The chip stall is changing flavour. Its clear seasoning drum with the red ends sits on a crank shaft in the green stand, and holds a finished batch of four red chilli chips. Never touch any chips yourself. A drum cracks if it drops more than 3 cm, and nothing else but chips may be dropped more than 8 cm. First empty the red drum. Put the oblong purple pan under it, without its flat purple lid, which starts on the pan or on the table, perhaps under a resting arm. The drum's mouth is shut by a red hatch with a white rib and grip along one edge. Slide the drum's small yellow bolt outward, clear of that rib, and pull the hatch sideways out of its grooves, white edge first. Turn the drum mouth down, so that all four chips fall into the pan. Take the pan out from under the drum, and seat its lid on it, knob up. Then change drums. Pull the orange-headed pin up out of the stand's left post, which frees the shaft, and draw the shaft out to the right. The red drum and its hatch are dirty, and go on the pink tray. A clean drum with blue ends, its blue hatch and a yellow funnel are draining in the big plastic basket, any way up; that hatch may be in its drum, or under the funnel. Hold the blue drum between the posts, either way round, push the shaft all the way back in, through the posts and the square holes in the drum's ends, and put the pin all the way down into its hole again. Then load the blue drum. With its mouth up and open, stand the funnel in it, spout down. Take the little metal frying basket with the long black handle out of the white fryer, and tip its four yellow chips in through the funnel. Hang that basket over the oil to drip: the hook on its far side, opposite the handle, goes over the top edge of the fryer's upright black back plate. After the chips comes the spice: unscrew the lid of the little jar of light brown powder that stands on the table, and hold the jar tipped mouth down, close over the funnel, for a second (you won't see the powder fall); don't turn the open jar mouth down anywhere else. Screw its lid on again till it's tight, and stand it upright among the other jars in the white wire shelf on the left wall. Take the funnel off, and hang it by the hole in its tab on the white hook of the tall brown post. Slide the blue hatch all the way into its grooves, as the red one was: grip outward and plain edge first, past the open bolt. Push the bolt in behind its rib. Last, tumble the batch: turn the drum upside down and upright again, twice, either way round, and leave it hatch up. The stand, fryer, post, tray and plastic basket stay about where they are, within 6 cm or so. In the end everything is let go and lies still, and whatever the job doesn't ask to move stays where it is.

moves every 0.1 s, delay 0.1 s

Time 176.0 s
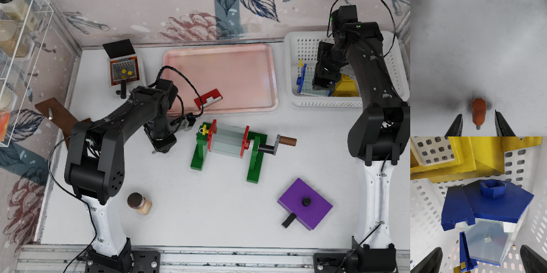C566 R573707386487596525475521405090 L450725337489599489550496413035

R500509491495500500500 L504476505504500498500
R500509491495500500500 L504475505504500498500
R500507492496500500500 L504473507504500498500
R500507493496500500500 L505471508505500498500
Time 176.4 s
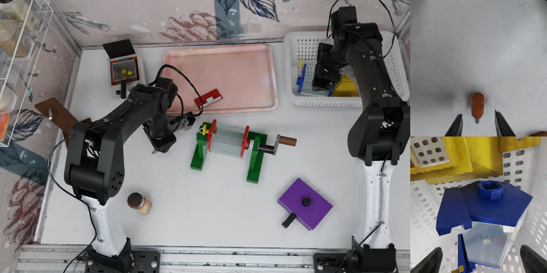C566 R573708386487596524475520405090 L450723336489599488550495414035

R500507493496500500500 L505473508505500498500
R500507493496500500500 L505476506505500498500
R500507493496500500500 L504479506505500498500
R500506493496500500500 L505479507505500498500
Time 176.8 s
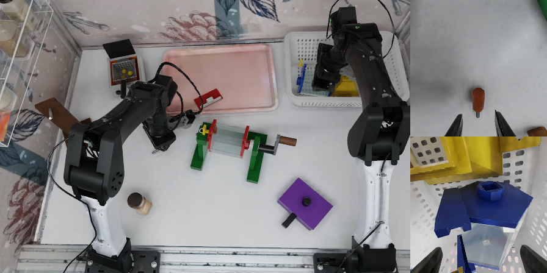C566 R573709386487596523475520405090 L450721337489599488550495414035

R500505493497500500500 L505480507505500498500
R500505493497500500500 L505480507505500498500
R500505493497500500500 L505480507506500498500
R500504492496500500500 L505480507506501498500
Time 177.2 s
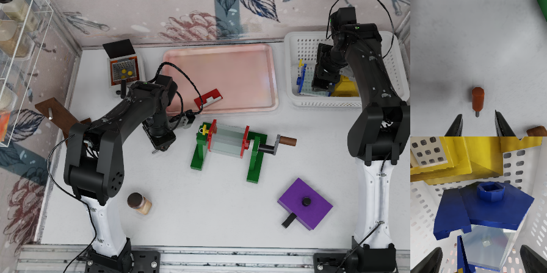C566 R573709386487596524475520405090 L450721337489599487550495414035

R500504492496500500500 L505480507506501498500
R500503492497500500500 L505481507505501498500
R500503494 L505481507505501498500
R500503493 L505481507505501498500
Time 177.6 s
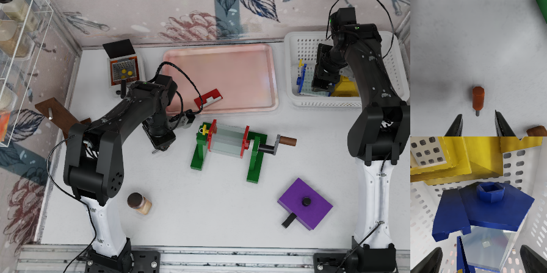C566 R573710386487597523475519405090 L450721337489599488550495414035

R500500495 L505481507505501498500
R500499495 L505481507505501498500
R500498495 L505481507505501498500
R500498495 L504483507505501498500
